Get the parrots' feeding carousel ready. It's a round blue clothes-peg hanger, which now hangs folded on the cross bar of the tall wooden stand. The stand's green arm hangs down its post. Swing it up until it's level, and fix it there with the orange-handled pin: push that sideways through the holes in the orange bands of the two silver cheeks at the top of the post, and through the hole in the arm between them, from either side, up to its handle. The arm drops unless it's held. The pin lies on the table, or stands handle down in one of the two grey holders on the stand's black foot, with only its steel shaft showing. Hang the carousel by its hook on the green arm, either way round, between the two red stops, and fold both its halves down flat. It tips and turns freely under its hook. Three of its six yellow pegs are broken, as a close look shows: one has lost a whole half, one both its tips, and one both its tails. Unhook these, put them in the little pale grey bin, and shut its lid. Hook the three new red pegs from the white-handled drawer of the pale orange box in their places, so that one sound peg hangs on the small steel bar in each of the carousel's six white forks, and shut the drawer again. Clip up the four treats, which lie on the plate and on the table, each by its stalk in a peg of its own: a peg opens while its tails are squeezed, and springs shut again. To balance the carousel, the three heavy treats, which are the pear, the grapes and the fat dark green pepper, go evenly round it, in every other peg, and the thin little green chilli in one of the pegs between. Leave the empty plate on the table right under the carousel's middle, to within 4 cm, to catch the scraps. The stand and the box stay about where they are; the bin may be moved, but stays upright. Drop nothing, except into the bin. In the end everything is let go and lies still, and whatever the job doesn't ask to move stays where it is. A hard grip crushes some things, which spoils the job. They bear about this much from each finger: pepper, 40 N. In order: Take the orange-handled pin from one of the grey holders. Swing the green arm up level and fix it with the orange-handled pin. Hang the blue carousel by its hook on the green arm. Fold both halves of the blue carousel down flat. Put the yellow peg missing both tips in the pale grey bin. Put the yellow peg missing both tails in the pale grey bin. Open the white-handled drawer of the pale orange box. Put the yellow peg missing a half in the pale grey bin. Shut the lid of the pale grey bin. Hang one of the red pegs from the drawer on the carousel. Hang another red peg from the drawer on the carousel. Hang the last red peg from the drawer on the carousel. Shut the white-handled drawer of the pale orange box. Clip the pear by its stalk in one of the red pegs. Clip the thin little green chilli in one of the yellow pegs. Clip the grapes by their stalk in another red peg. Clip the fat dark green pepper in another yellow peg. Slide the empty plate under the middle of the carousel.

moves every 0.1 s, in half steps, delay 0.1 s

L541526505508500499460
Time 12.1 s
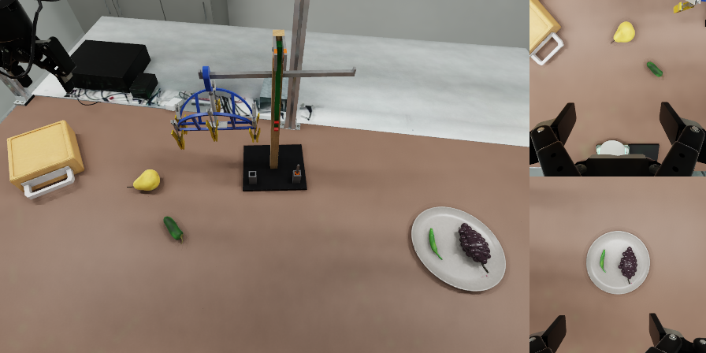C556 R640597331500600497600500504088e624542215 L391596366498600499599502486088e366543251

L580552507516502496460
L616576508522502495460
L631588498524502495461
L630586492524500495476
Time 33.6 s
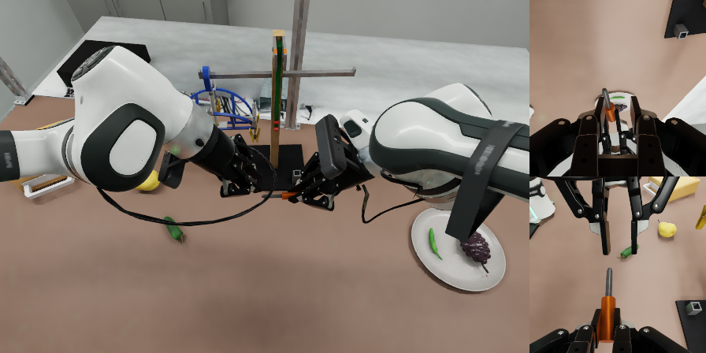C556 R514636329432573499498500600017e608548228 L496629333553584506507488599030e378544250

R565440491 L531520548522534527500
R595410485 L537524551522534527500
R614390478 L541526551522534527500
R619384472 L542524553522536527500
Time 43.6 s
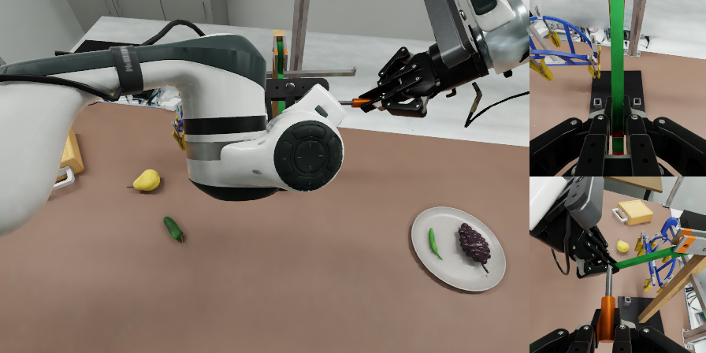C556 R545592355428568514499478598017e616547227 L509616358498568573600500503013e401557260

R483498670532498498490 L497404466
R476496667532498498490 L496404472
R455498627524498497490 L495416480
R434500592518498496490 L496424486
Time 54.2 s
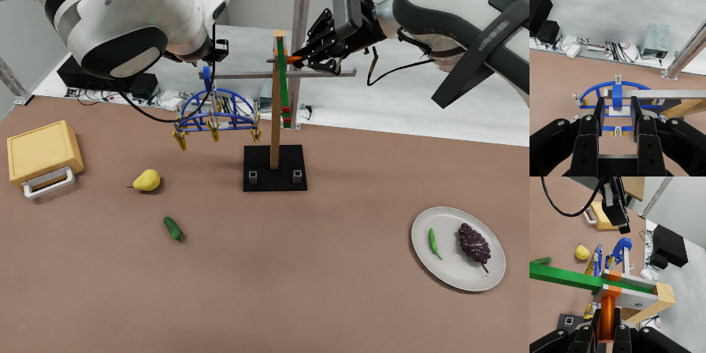C556 R516592387429565527496458591017e602573258 L464599395497577564600501504031e384551264

L497506508
L498508502
L500508500
L500504498
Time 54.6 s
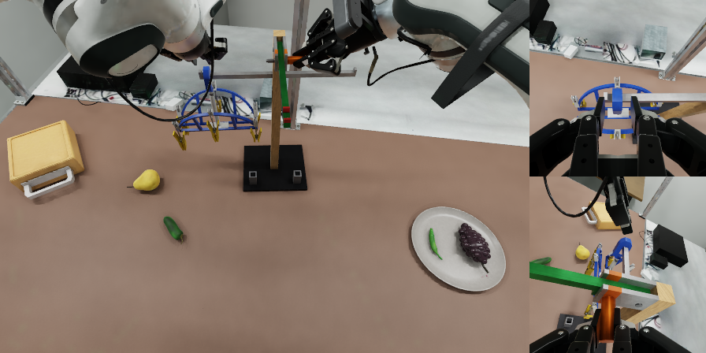C556 R516592387429565527496458591017e602573258 L463599397499576564600500503031e384551264

hold
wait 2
L497514508
L497528521
L496542533
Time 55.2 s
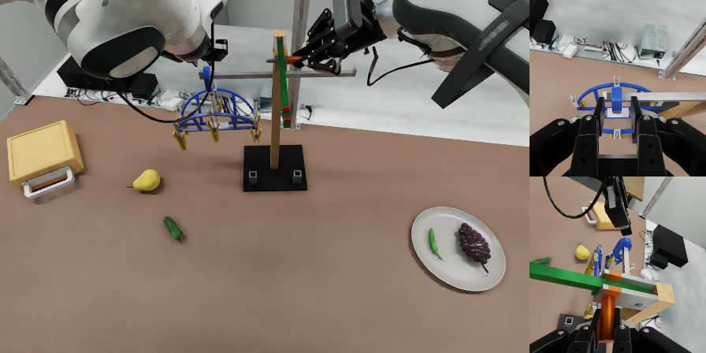C556 R516592387429565527496458591017e602573258 L463600397499577564600499503031e384551265

L497550541
L501538534
L503522524
L504504516
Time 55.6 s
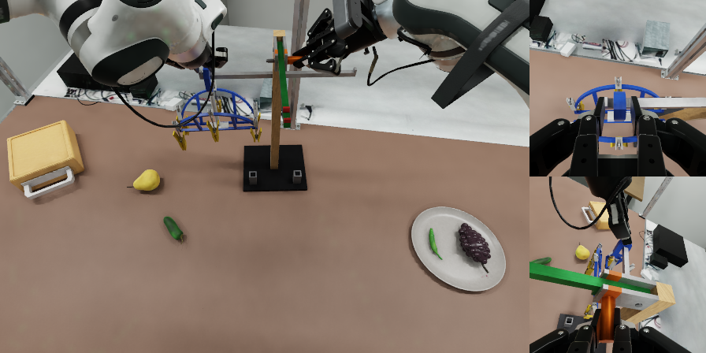C556 R516592387429565527496458591017e602573258 L462607401499577563600499502031e385553268

L504492512
L504490512
L504494512
L501498510
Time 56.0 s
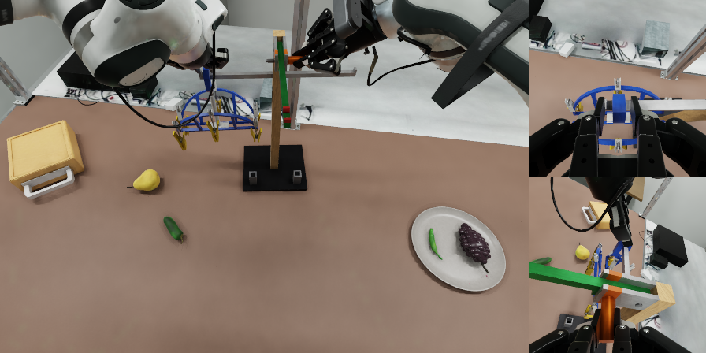C556 R516592387429565527496458591017e602573258 L463607402500577564600499502031e385553268

L501502508
L501502506
L501502506
hold
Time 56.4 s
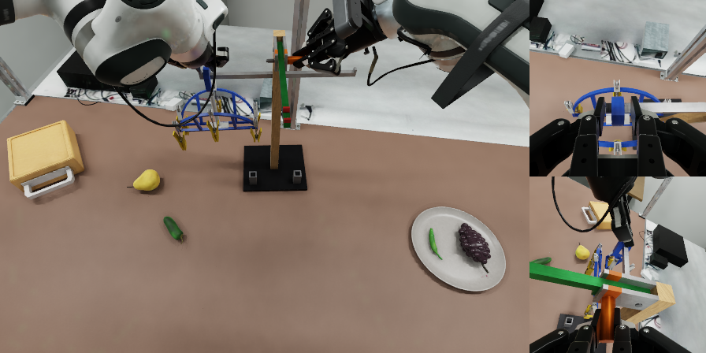C556 R516592387429565527496458591017e602573258 L463607402500577564600499502031e386554269

hold
hold
hold
L497498496
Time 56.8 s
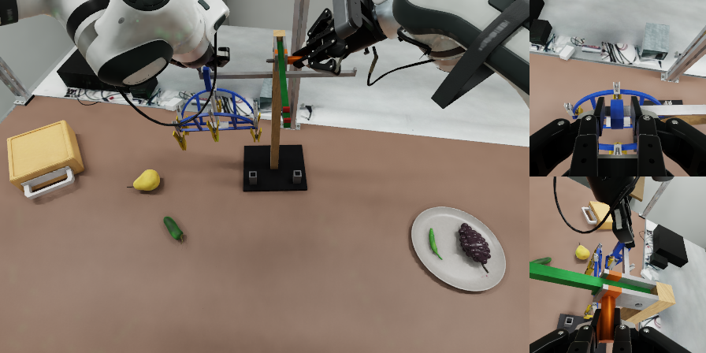C556 R516592387429565527496458591017e602573258 L463607403499576564600499502031e386554269

L497498496
L495500497
hold
hold
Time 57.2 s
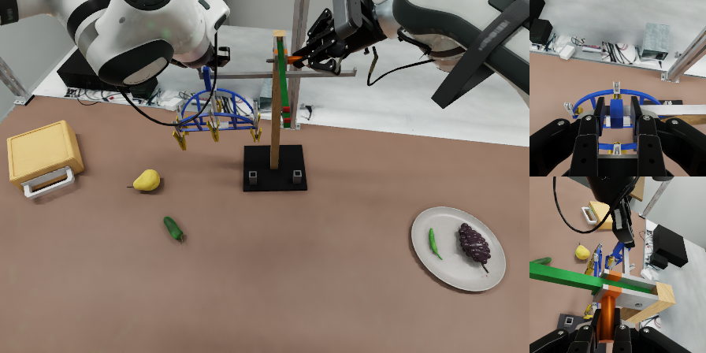C556 R516592387429565527496458591017e602573258 L463607403499576564600499502031e386554269

hold
L498500498498500502469
L498498498498500502469
L500498498500500500471
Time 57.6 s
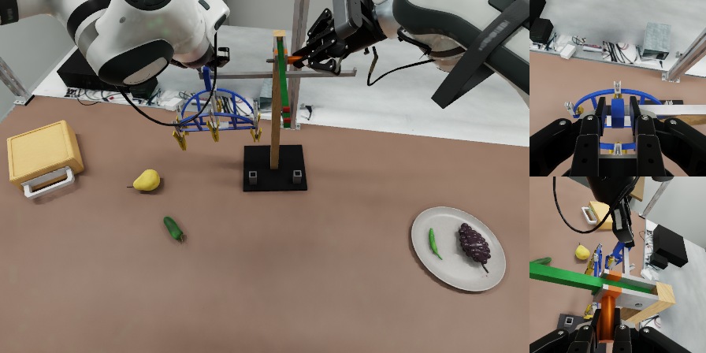C556 R516592387429565527496458591017e602573258 L463607403498577564600500503021e386554269

L502498500500500500486
L502498500500500500486
L502498500500500500486
L502490500
L502484500
L502476502
L502470502
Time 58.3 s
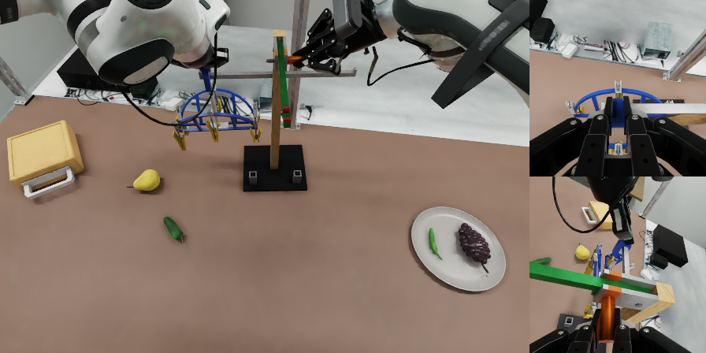C556 R516592387429565527496458591017e602573258 L463607402497577564600500504014e386554269

L502468502
L502468502
L502476498
L501484496
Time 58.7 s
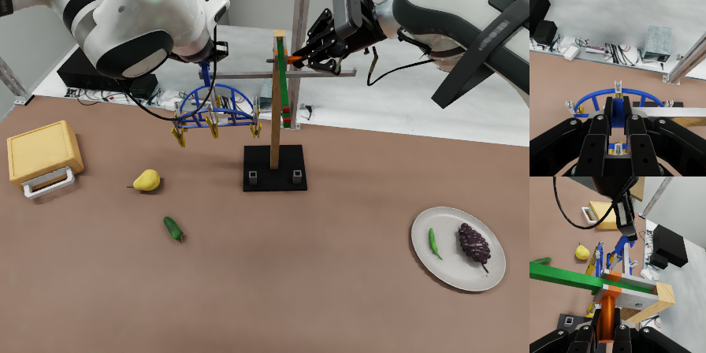C556 R516592387429565527496458591017e602573258 L463603403497576564600500505014e386554269

L503490492
L503492490
L502492486
L502492482
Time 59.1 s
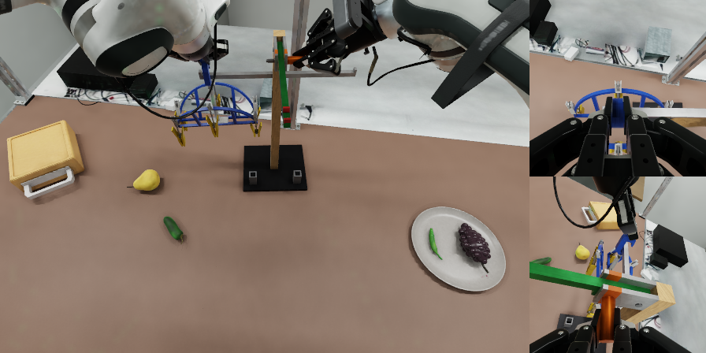C556 R516592387429565527496458591017e602573258 L463603403497576565600500505014e387554269

L498492474
L497492466
L496492458
L493494450
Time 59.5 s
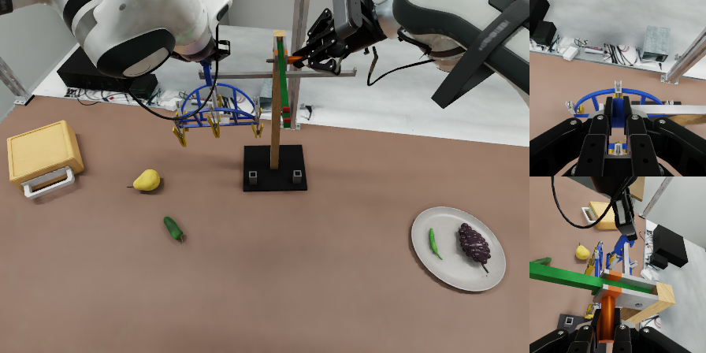C556 R516592387429565527496458591017e602573258 L464603401497576565600500504014e387554268

L490494457
L489494465
L488496473
L489496479
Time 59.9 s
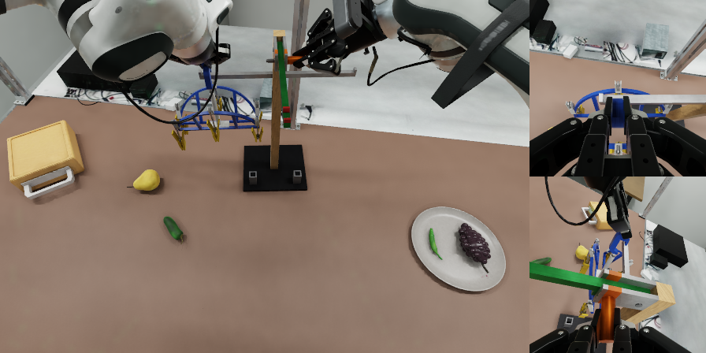C556 R516592387429565527496458591017e602573258 L464602398497576564600501503014e386552266

L489498481
L492498483
L492496485
L494496489
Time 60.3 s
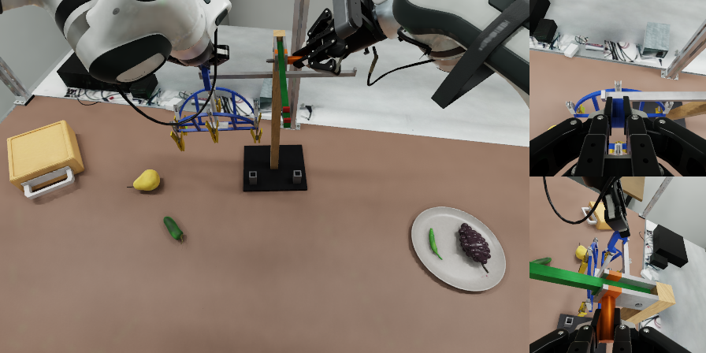C556 R516592387429565527496458591017e602573258 L464602397497577564600501504014e385551265

L497498492
hold
L502502502
L505504505
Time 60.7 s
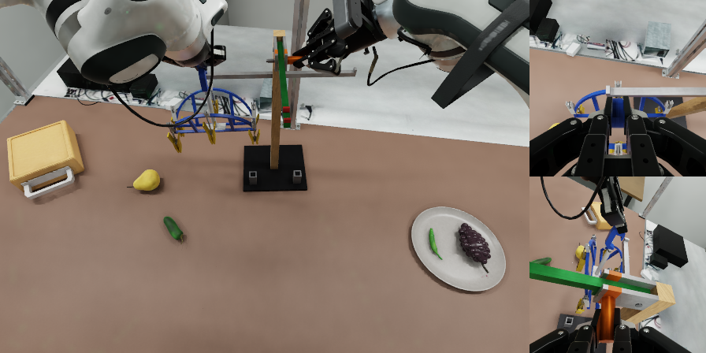C556 R516592387429565527496458591017e602573258 L462601395497577564600501504014e384550264

L507502505
L507502505
L507500505
L505500503
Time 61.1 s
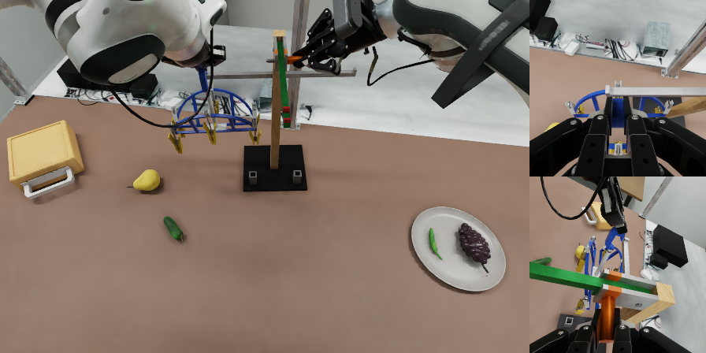C556 R516592387429565527496458591017e602573258 L463602395498577564600500504014e384550264

L505502503
L503502504
L503502504
R498500498500500500520 L480502503
R498500498500500500520 L456502502
R498500498500500500520 L428502502
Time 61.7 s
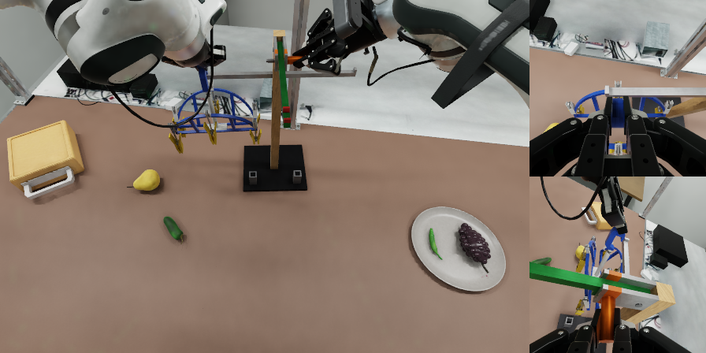C556 R516592387428565526496458591021e602573258 L462602396498577564600499504014e383550263

R506504501502500498511 L404498495
R549494501 L391484472500512502490
R586482496 L388474451501524504490
R616484474495500497500 L405462428501536504490
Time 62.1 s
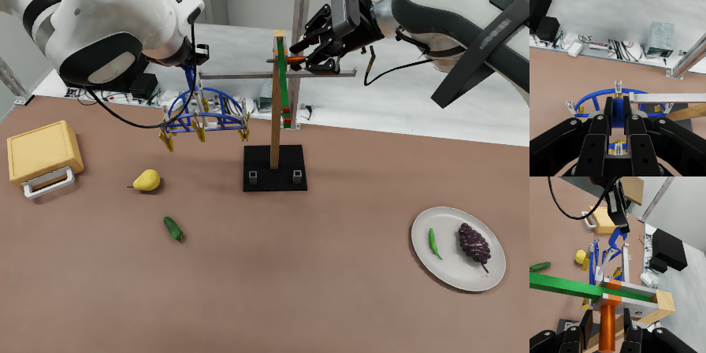C556 R515590386427563527497458591037e603572257 L452602397501577564600498501014e379548260

R632490448490498497500 L425456411501544504490
R625518410479496497500 L454454399503550504490
R613542382473494498500 L474458397503552504490
R603562365469494498500 L490462396503554504490
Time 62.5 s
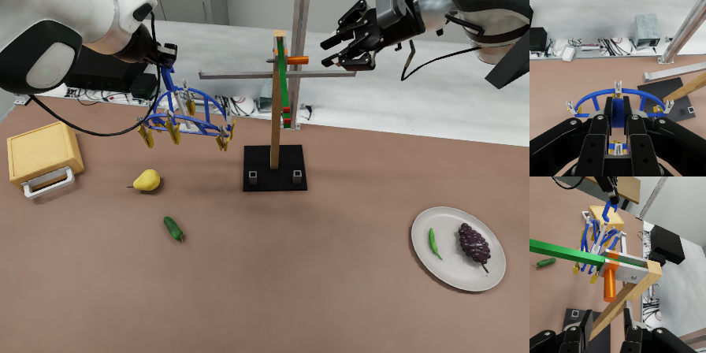C556 R531588383427563525499463593037e610564252 L444596388516577562597498478014e371542248

R598572358468494500500 L502466397503554504490
R599574355466496501500 L515468399503554504490
R602570357466496501500 L525468400502554502490
R602566361468496502500 L531470399502554502490
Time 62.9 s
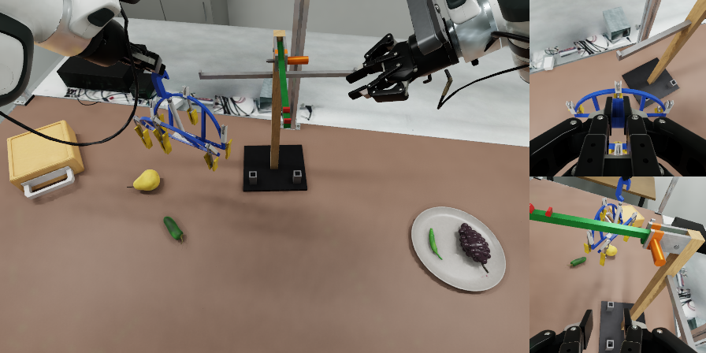C556 R544597367425565513498479598037e616554240 L446590375531577556588499452014e366540236

R600562363468496502500 L534470396500556502490
R568554378472498502500 L540472392498556502490
R536546392476498503500 L545472389498556502490
R487526423486498502500 L553472388498556502490
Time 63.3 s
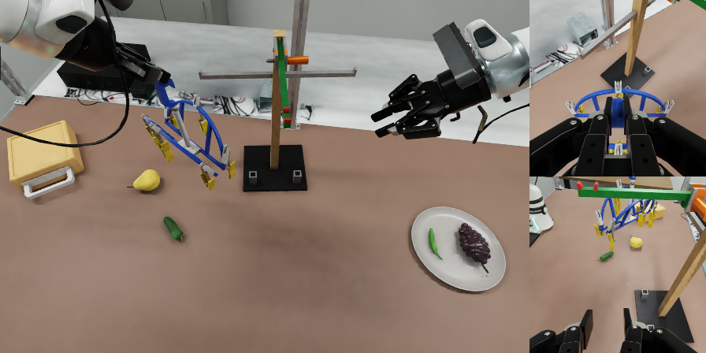C556 R555606350424565501498495600037e620548231 L453585363546576546571500429014e361540231

R453512448492498501500 L560474389498558502490
R459502467 L569474388498558500490
R476498483 L580474388498558500490
R499498492 L594474390498556500490
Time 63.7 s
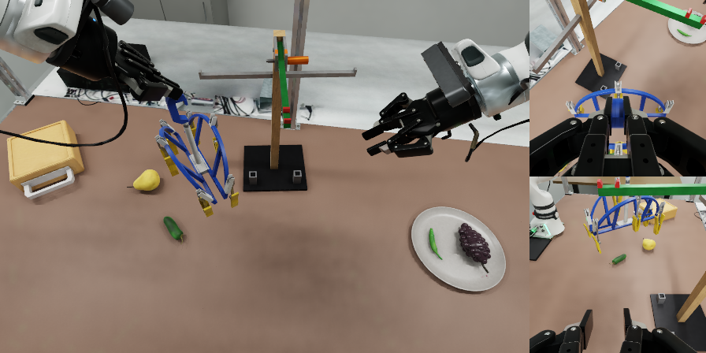C556 R549609342423564497495500600037e619546227 L463583347556577532548501412014e358540228

R512498496 L606474391498556500490
R516496498 L614476402498552500490
R516496498 L620482415498546500490
R514496496 L624488435496538501490
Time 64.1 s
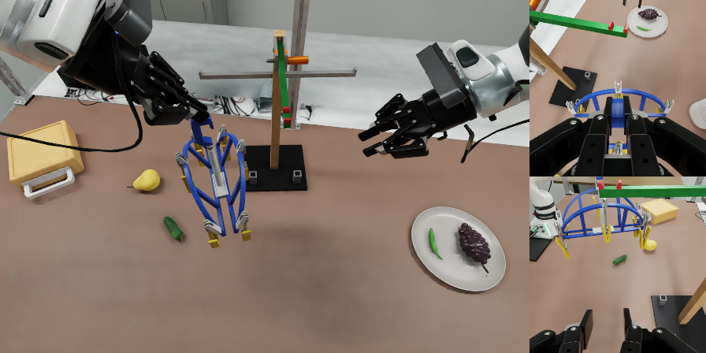C556 R548609342423564497495500600037e619546227 L478580331562577516524501403014e359540229

R512498496 L628492448496532503490
R508498497 L628494464496526503490
L628494477498520500490
L609494501498516500490
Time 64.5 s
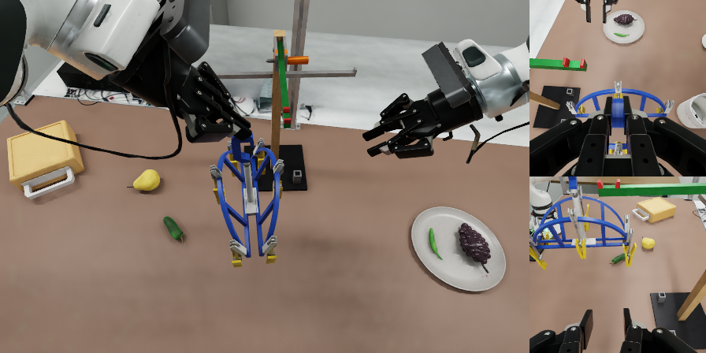C556 R550608342423564498497500600037e619546226 L495579322564577507509501400014e366540235

L590494522496512501490
L552492543496508501490
L521492554496506501490
L504490542
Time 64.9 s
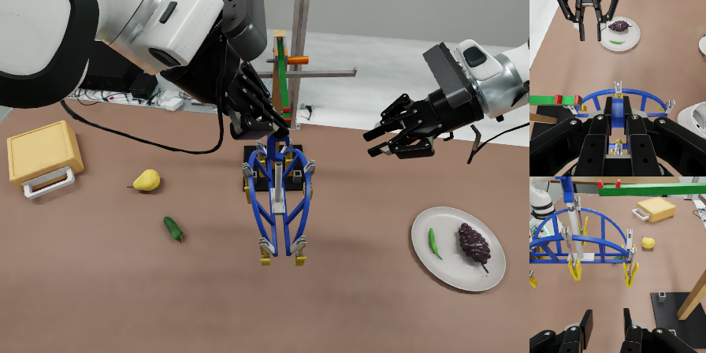C556 R550608342423564498497500600037e619546226 L507580324564577504505501400014e374542242

L496490527
L497490510
L502490500
L504492497
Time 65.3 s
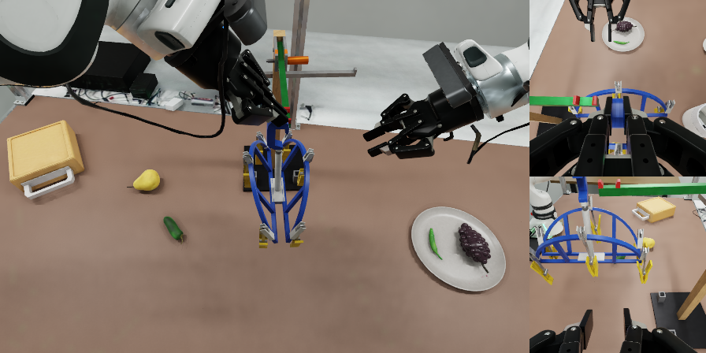C556 R550608342423564498497500600037e619546226 L506579330564577504505501400014e377543245

L504494499
L504496499
L504496499
L504496499
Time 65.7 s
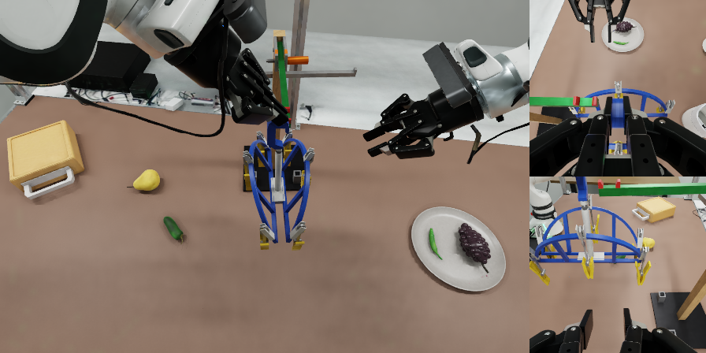C556 R550608342423564498497500600037e619546226 L506579330564577504505501400014e377543245

L504496499
L504496499
L504498501
hold
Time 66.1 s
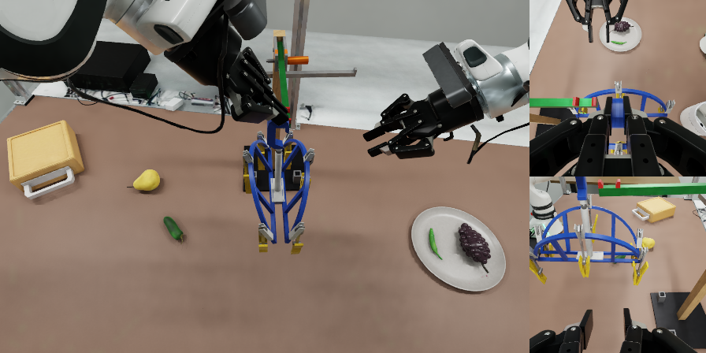C556 R550608342423564498497500600037e619546226 L507578330564577502504500400014e377543246

hold
hold
L499500496
L497500496
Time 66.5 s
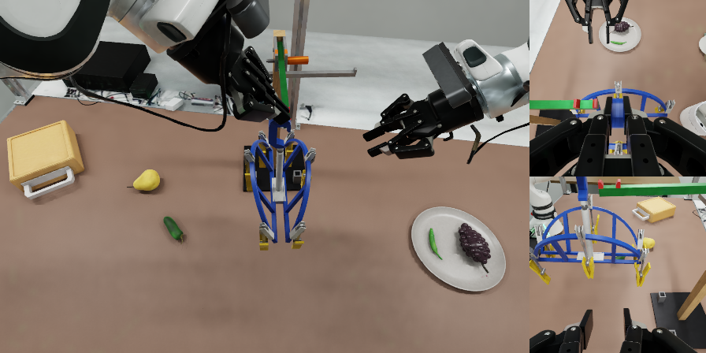C556 R550608341423564498497500600037e619546226 L507578330564577502503499400014e378543246

hold
hold
hold
hold
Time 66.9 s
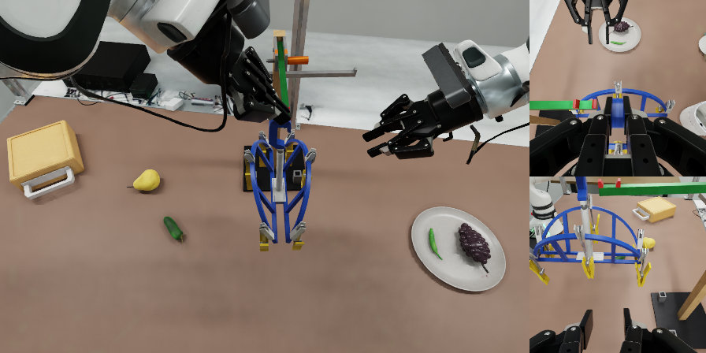C556 R550609342423564498497500600037e619546226 L507578330564577501503499400014e378543246

hold
hold
hold
hold
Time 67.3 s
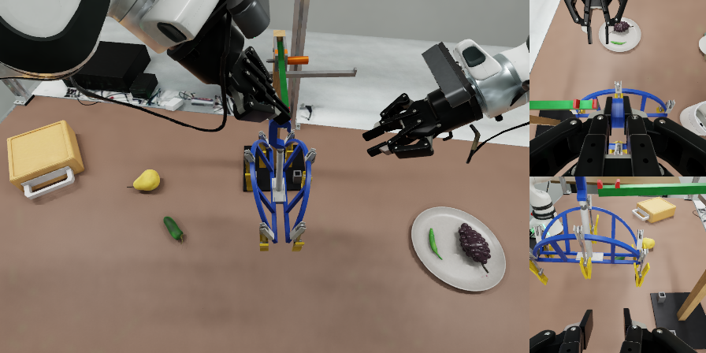C556 R550608342423564498497500600037e619546226 L507578330564577502503499400014e378543246

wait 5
L499502504
L499502510
L500504518
L501504522502498500490
L503504520
L504504518
L506504515
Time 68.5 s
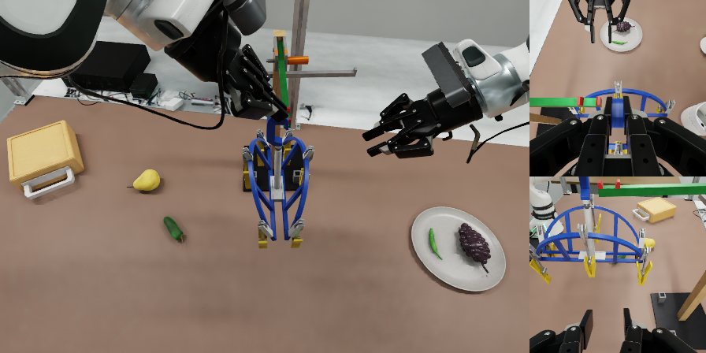C556 R550608342423564497497500600037e619546226 L506578331564577502504499400014e378543246

L506504515
L508504515
L508504515
L508500513
L508498511
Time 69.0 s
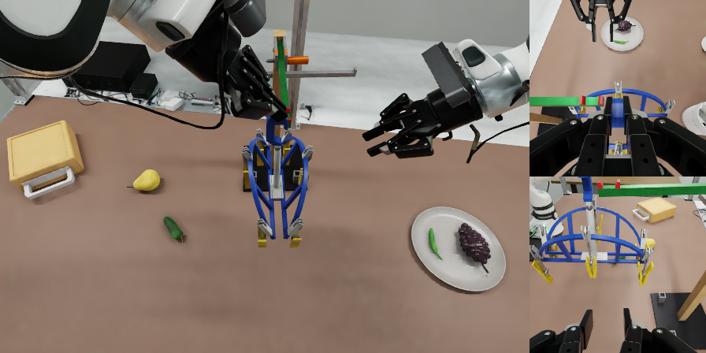C556 R550608342423564497497500600037e619546226 L506579332564577502504500400014e378543247

L507494507
L505494503
L502496502
hold
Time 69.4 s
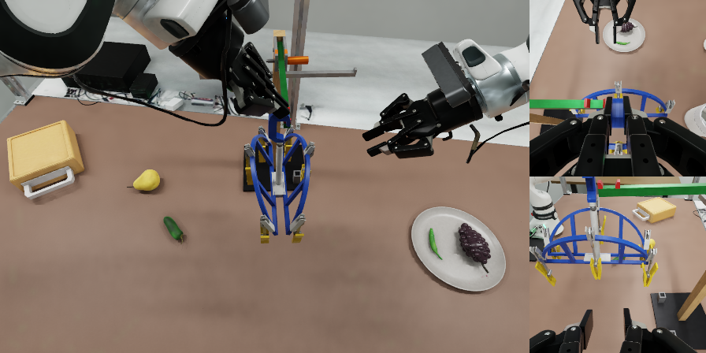C556 R550608342423564497497500600037e619546226 L507579334564577503504501400014e379544248

hold
hold
L500502500
hold
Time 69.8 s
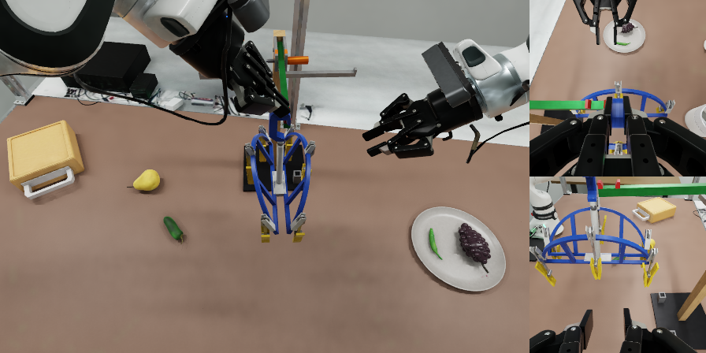C556 R550608342423564497497500600037e619546226 L507579334564577503504501400014e379544248

L499502508
L498500516
L499500522
L499500524
